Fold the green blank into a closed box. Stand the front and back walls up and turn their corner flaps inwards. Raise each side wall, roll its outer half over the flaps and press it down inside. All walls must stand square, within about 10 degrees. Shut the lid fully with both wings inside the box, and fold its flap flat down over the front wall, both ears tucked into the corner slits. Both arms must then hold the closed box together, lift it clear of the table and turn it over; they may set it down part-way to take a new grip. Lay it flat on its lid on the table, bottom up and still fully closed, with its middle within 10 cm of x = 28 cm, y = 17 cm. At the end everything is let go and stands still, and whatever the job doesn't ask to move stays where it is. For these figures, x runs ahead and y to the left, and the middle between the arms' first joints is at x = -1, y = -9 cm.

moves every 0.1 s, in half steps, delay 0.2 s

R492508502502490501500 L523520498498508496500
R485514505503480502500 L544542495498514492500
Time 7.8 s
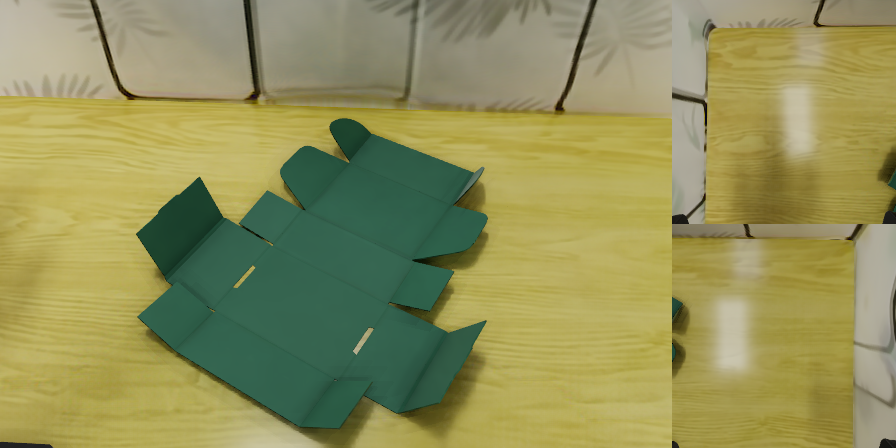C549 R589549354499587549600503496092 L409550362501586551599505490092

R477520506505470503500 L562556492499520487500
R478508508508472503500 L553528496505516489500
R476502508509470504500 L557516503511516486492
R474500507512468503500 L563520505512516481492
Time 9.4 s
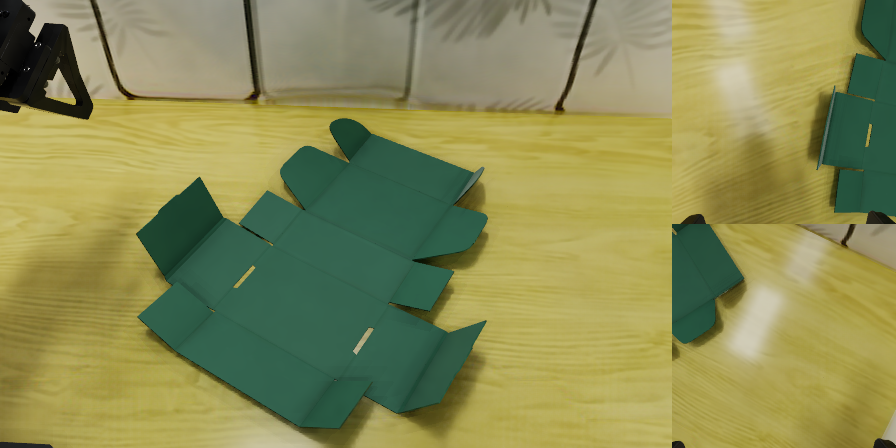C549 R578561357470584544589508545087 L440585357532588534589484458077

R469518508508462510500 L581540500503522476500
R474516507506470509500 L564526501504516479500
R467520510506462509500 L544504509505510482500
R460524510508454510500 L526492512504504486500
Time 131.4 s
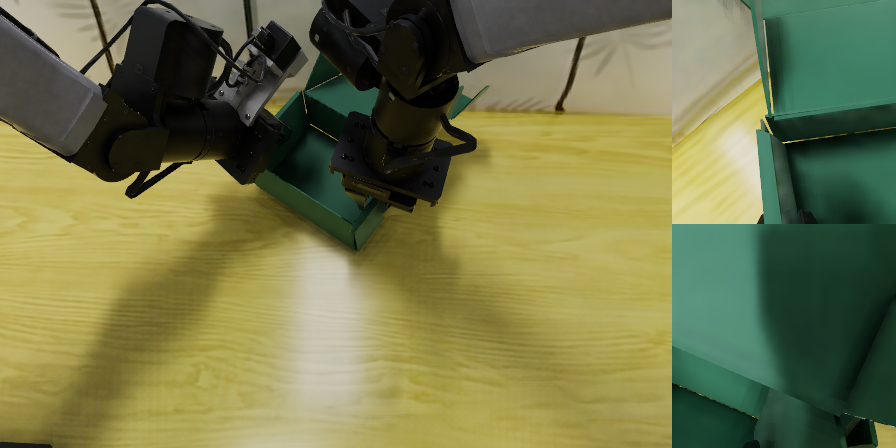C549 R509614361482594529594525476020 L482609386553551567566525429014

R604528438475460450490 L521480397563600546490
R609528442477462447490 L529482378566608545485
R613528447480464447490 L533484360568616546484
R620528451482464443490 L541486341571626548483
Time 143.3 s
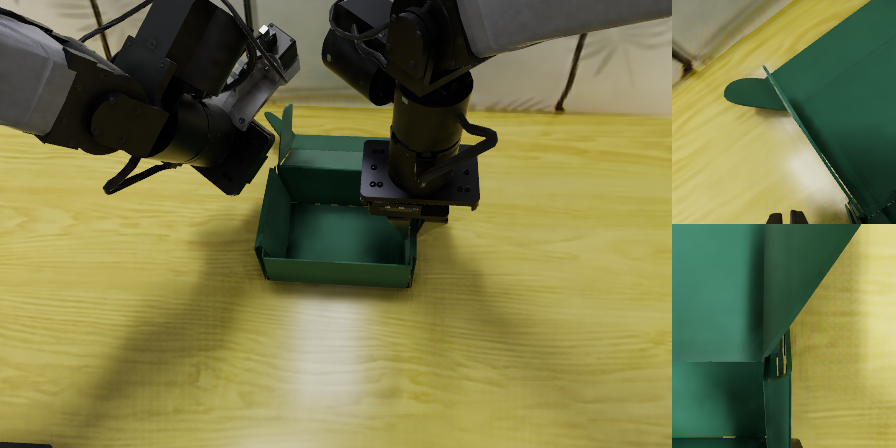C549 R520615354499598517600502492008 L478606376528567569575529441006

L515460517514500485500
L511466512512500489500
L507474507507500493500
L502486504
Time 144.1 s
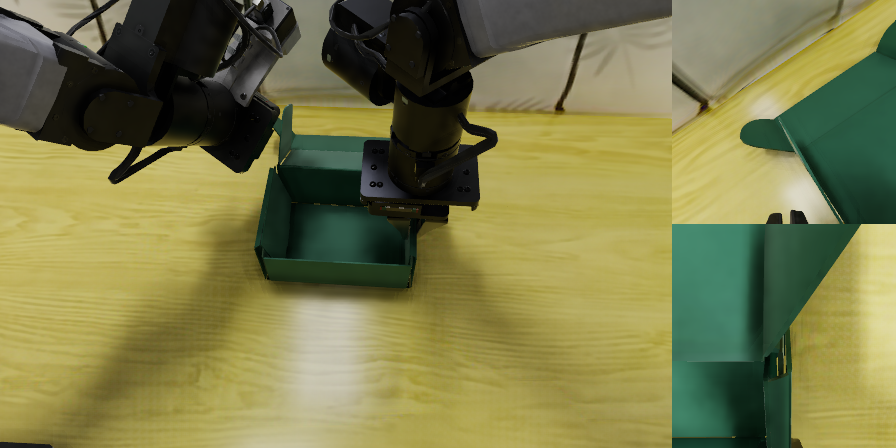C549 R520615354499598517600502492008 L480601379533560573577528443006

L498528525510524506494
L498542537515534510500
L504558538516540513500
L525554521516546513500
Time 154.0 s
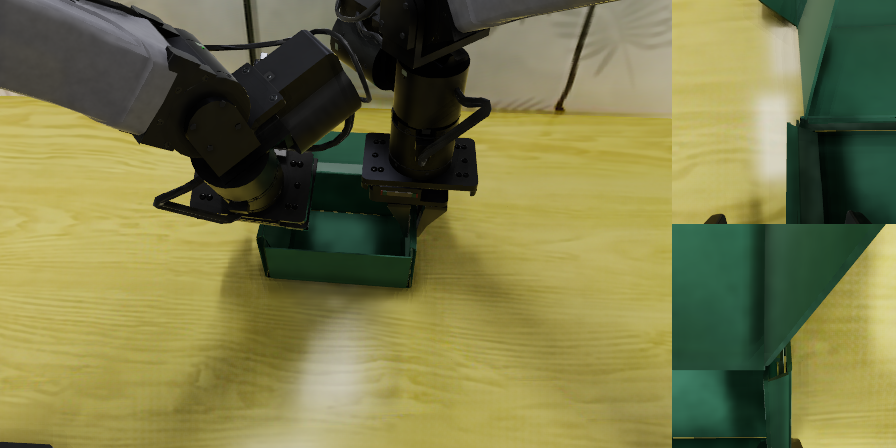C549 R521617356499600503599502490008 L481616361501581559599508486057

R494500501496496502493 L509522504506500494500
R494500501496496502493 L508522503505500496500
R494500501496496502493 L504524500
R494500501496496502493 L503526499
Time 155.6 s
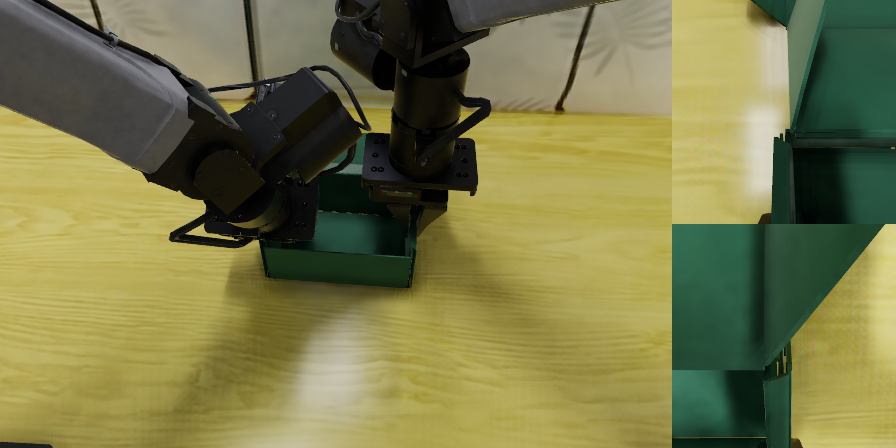C549 R521617356499600503599502490008 L483621362504578562599504487012

R494500501496494502493
R494500501496496502493
R494500501496496502493
R494500501496496502493
R496500500496496502493
R494500501496496502493
R494500501496496502493
R494500501496496502493
R494500501496496502493
R494500501496496502493
R496500500496496502493
R494500501496496502493
R494500501496496502493
R494500501496496502493
R494500501496496502493
R494500501496496502493
R494500501496496502493
R494500501496496502493
R494500501496496502493
R494500501496496502493
R494500501496496502493
R494500501496496502493
R494500501496496502493
R494500501496496502493
R494500501496496502493
R494500501496496502493
R494500501496496502493
R494500501496496502493 L500500500500500500493
R494500501496496502493 L500500500500500500493
R496500500496496502493
R494500501496496502493
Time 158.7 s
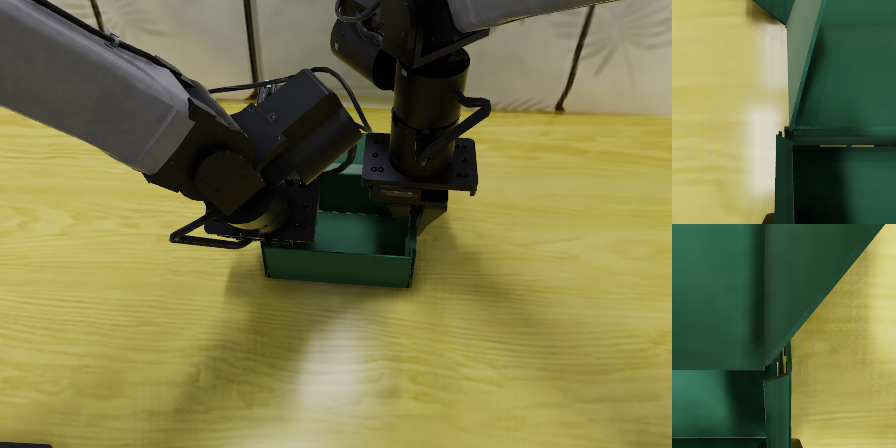C549 R521617356499600503599502490008 L483622362504578562599505487008

R494500501496496502493
R494500501496496502493
R496500500496496502493
R494500501496496502493
R494500501496496502493
R494500501496496502493
R494500501496496502493
R494500501496496502494
R494500501496496502493
R494500501496496502493
R496500500496496502493
R494500501496496502493
R494500501496496502493
R496500500496496502493
R494500501496496502493 L500500500500500500522
R494500501496496502493 L500500500500500500522
R494500501496496502493 L500500500500500500514
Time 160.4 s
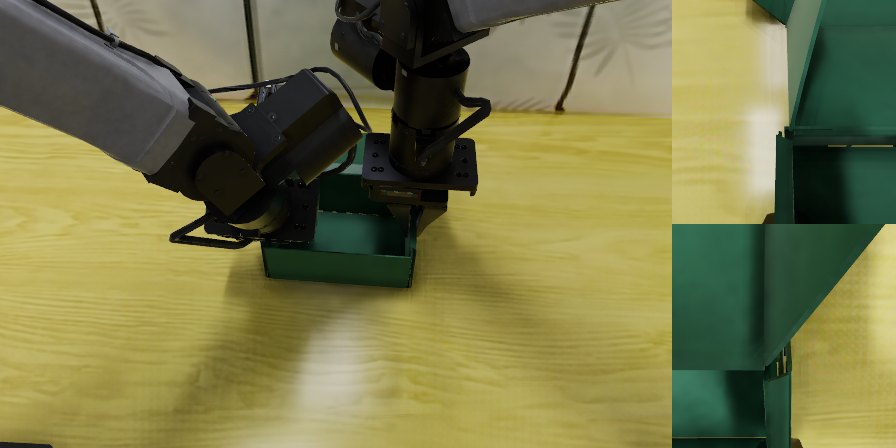C549 R521617356499600503599502490008 L483622362504578562599505487022

R494500501496496502493
R494500501496496502493
R494500501496496502493
R494500501496496502493
R494500501496496502493
R494500501496496502493
R494500501496496502493
R494500501496496502493
R496500500496496502493
R494500501496496502493
R494500501496496502493
R494500501496496502493
R494500501496496502493
R494500501496496502493
R494500501496496502493
R494500501496496502493
R494500501496496502520
R494500501496496502520
R494498501496496502515
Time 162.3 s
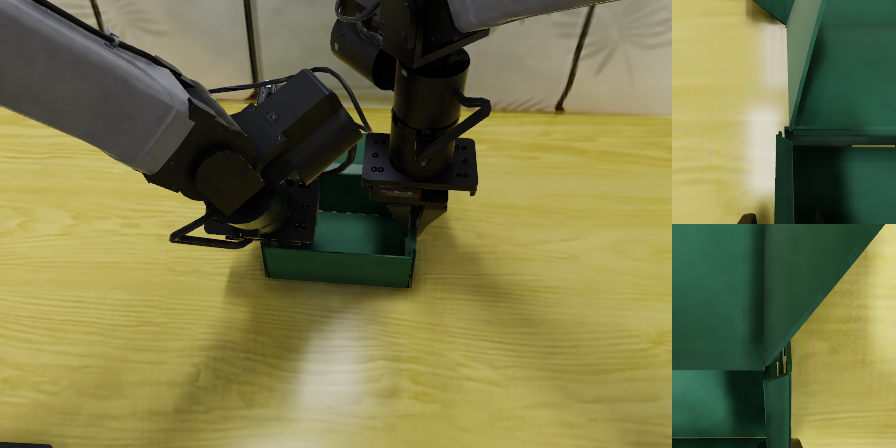C549 R521618355500600502599501490019 L483622362504578562599505487029

R491482506501496506500
R490480508503496507500
R489482510503496507500
R491482511506498506500
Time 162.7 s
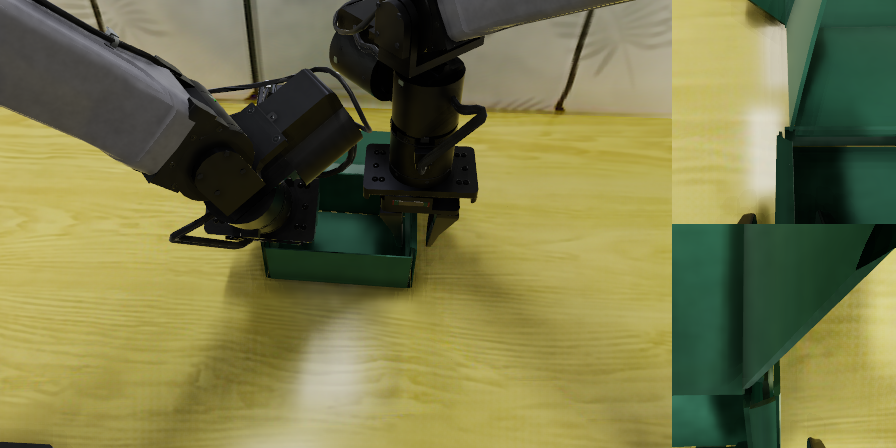C549 R521619355501600499600499491026 L483622362504578562599505487029

R492484512507500504500
R496488509505502503500
R496488509
R497488508
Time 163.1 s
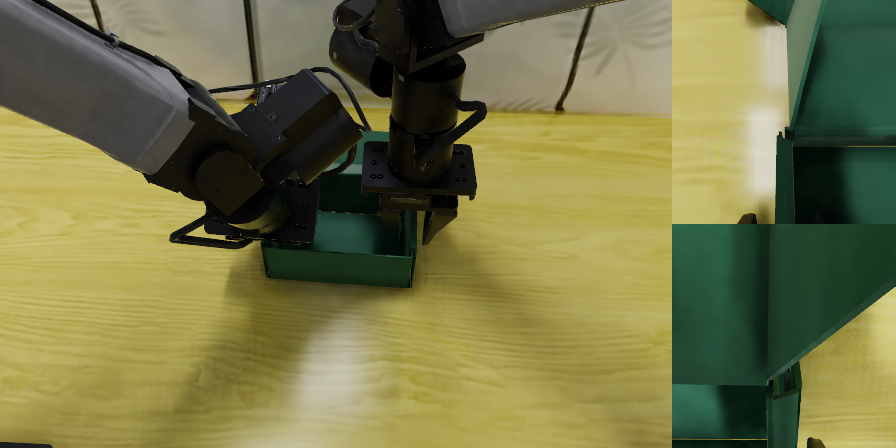C549 R521619355499600499600501492026 L483622362504578562599505487029

R500490504
R498492503
R498492503
R498492503
R499494502
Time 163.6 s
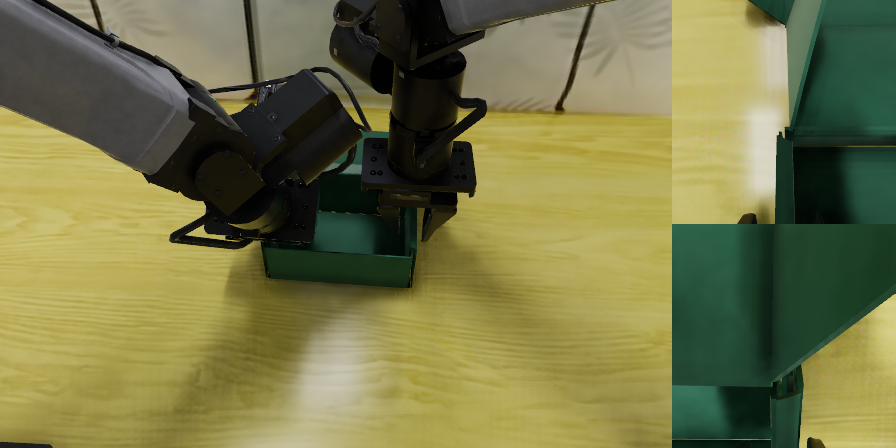C549 R520618356498600500600502492026 L483622362504578562599505487029

hold
hold
hold
hold
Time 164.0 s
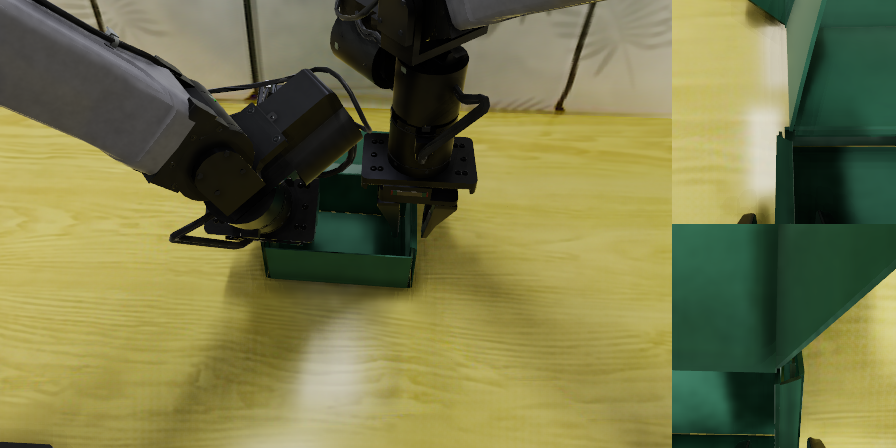C549 R520617356498600501600502492026 L483622362504578562599505487029

R500486500
R503470499
R504452500
R510440499
R521450501505486503500
R534464503510472506500
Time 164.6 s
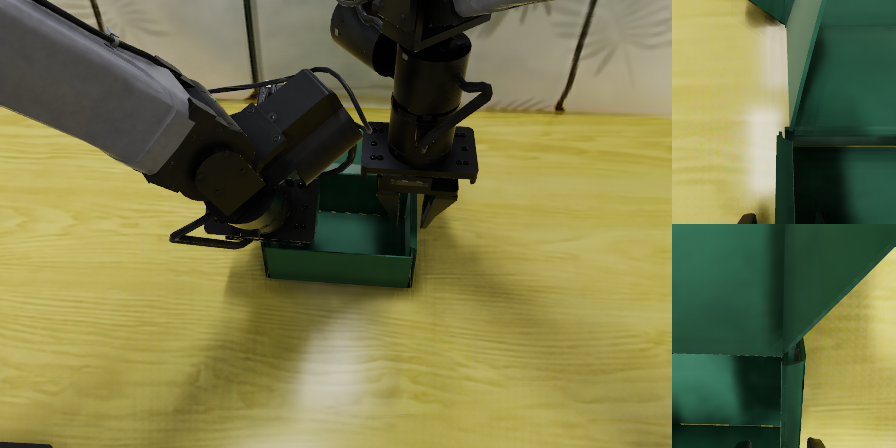C549 R520610358496600504600505492026 L483622362504578562599505487029

R541476503512460510500
R540488504516454513500
R532494513519448515494 L500500500500500500494
R524494518521446516494 L500500500500500500494
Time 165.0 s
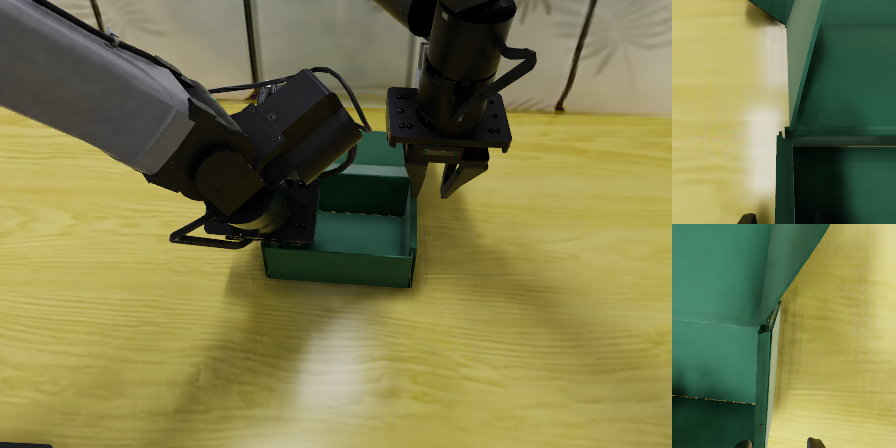C549 R527604358489599510599510506025 L483622362504578562599505487028

R517500525524446518494 L500500500500500500491
R513504532523444520500 L500500500500500500494
R509510534525444521500 L500500500500500500490
R507510538525444521500 L500500500500500500493
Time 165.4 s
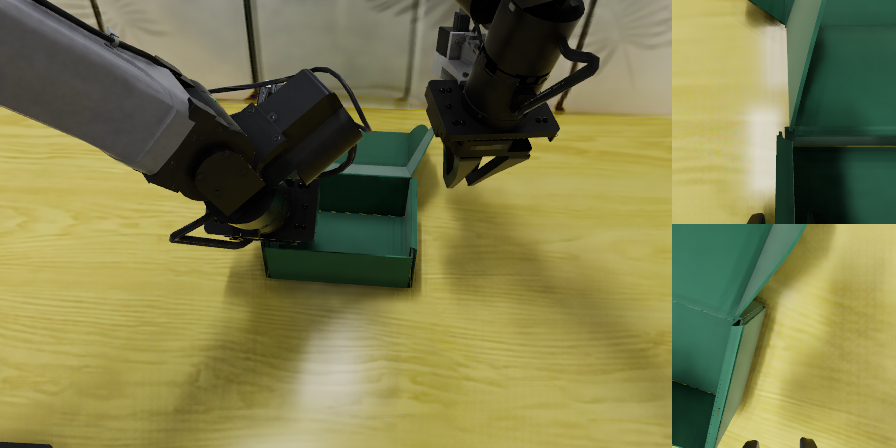C549 R532602361480597515596516525018 L483622362504578562599505487019

R506510535528444520495 L500500500500500500493
R503506535529444521495
R503504535529444521495
R503504535528444523500
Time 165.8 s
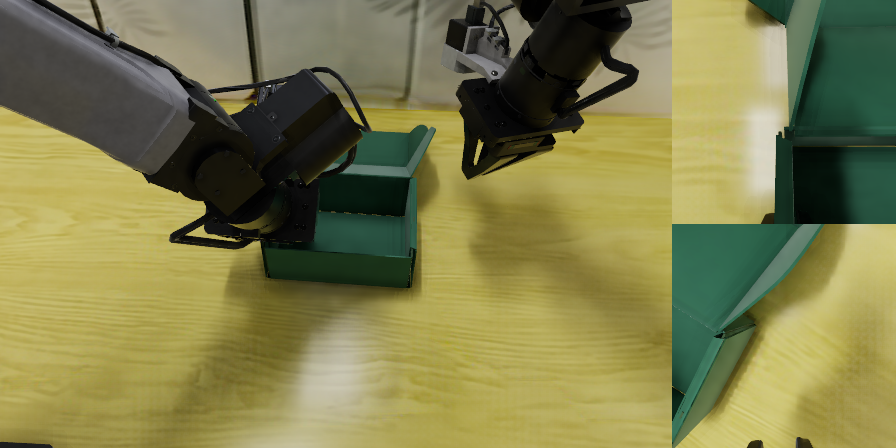C549 R537604366466592519585521549013 L483622362504578562599505487009

R503504535530444524500
R503510533528442523500
R496522533526442522500
R489534536524442522500
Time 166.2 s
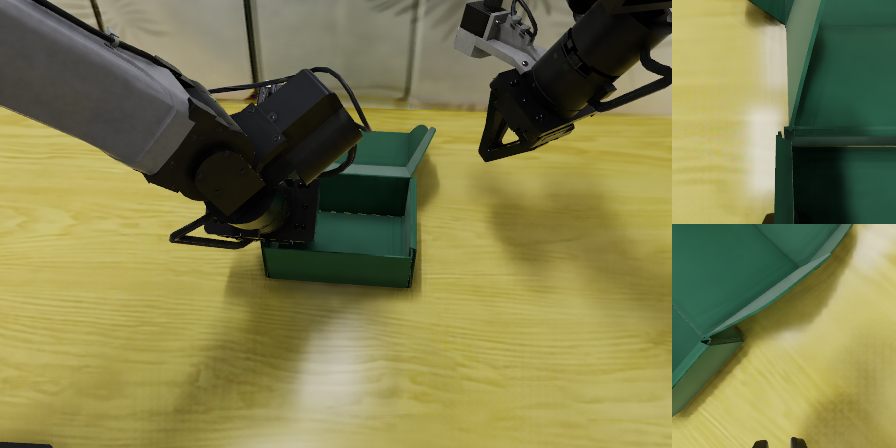C549 R540601372453585522570521568012 L483622362504578562599505487009

R484544540524442522495
R482538546525442523495
R483528553530444527493
R483522553530446527500
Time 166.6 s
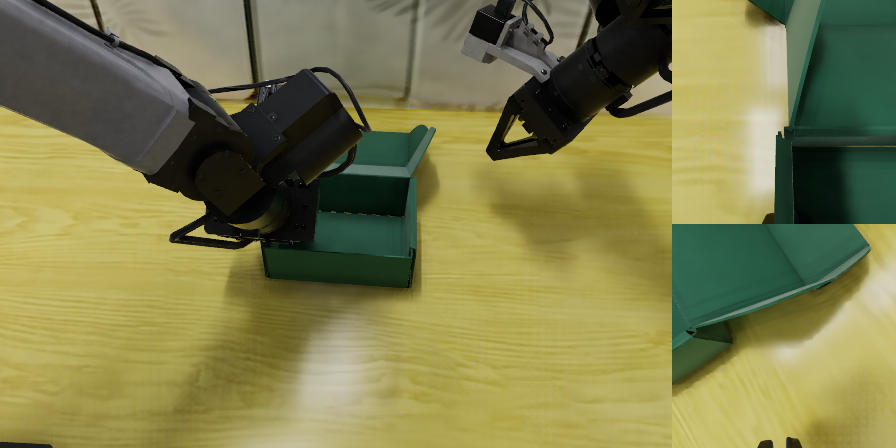C549 R541607376441579516551520584001 L483622362504578562599505487009

R483518537525458521500
R475520524520460520500
R469522515519462519500
R469526515516464520500
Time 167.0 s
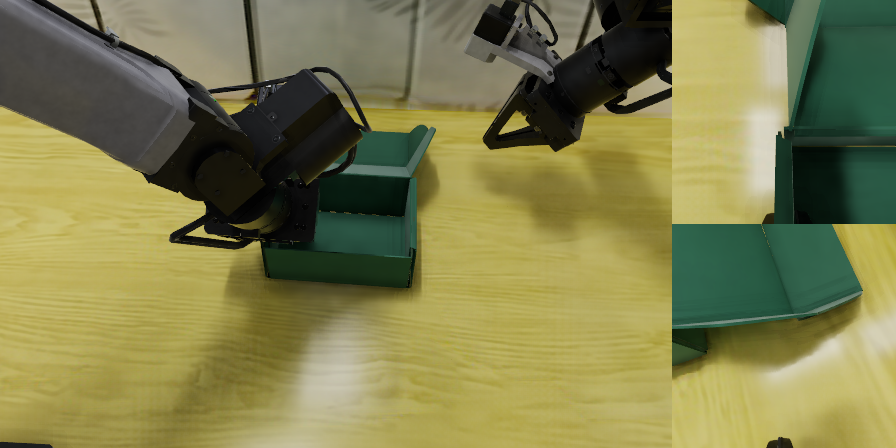C549 R541608381433573514535514593000 L483622362504578562599505487009

R476526508509474515500
R477522506507476514500
R477520509509478515500
R476524511509476515500
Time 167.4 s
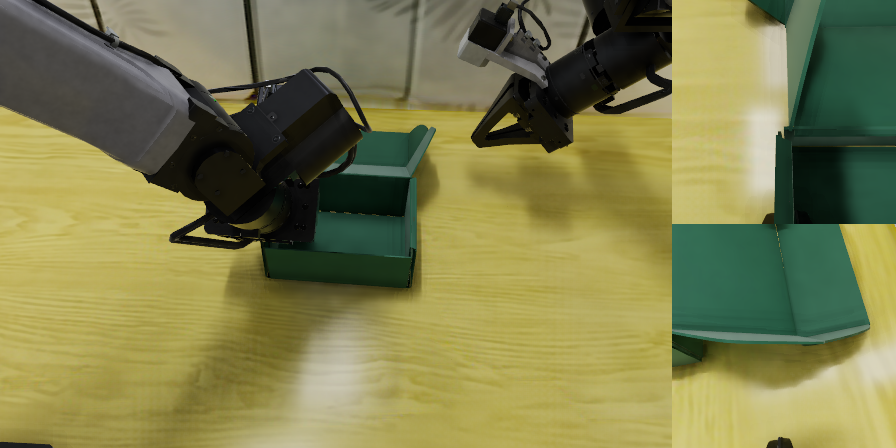C549 R538609383429569510522508597000 L483622362504578562599505487009

R477530506506474516500
R479528503505478515500
R483524496500484512500
R485520490495490511500
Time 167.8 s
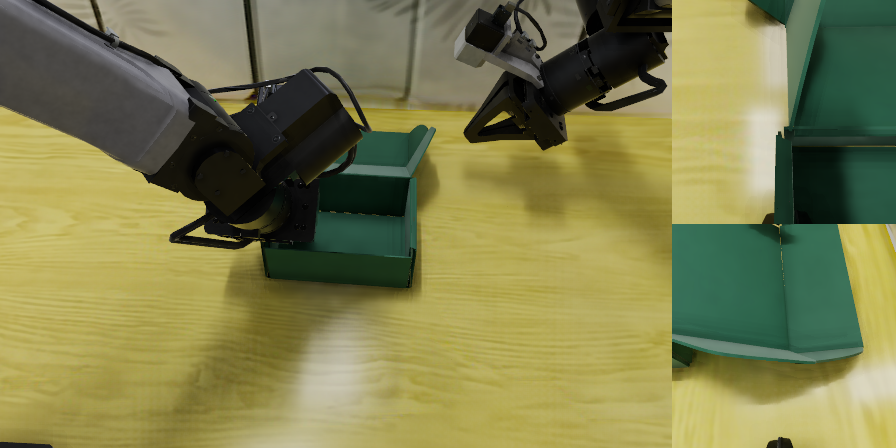C549 R536610386425566508512502599000 L483622362504578562599505487009

R487520491494492510500
R488522492492494509500
R489522491492494509500
R492520490491496506500
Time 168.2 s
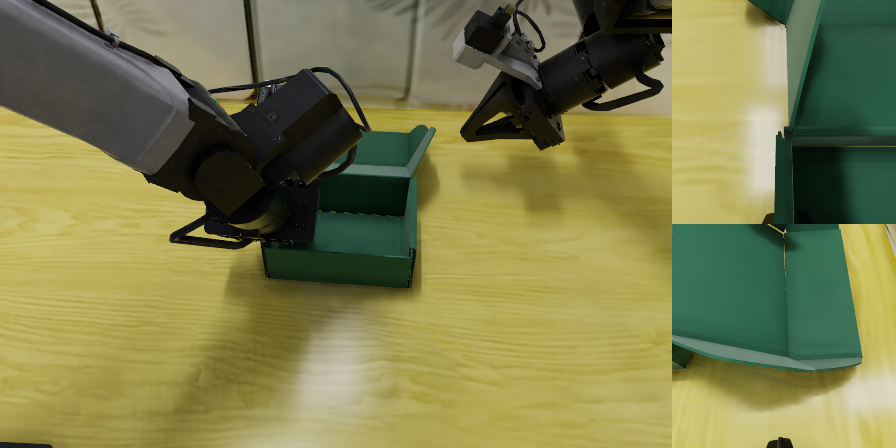C549 R536610386424564507510501600000 L483622362504578562599505487009

R494510491495498504500
R496502495
hold
hold
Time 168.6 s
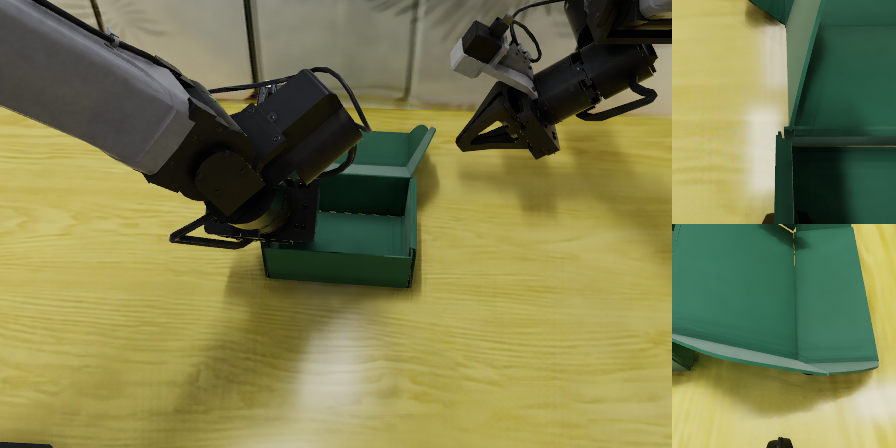C549 R535612385422562504508504600000 L483622362504578562599505487009

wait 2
R475500494
R451498487
R447498490
R451494495
